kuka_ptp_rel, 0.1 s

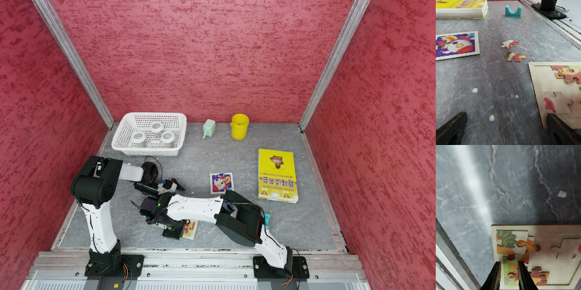R joints 73 124 95 -62 0 -6, 120 85 23, -1 -2 -100, 98 -19 0, 18. L joints -10 117 54 -31 67 95, 259 104 15, -19 -90 -40, -98 21 0, 93. Camera -118 -66 866, 63 0 -78, 1 -100 1

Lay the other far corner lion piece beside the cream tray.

R: PTP_REL {A1 -0.05, A2 -0.02, A3 0.01, A4 0.06, A5 0.00, A6 -0.05}
R: GRIP(17.1)
L: PTP_REL {A1 -0.04, A2 -0.11, A3 0.00, A4 -0.04, A5 0.00, A6 -0.09}
L: GRIP(93.1)
